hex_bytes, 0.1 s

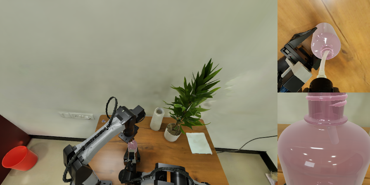R -17 847 269, 0 7 100, 100 -2 0, 63. L -31 672 274, 5 100 1, 58 -4 81, 25. Camera 890, 2 72 69, 100 -3 0

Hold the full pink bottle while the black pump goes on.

80080080080080080055F80581A83B8228077FFFFF
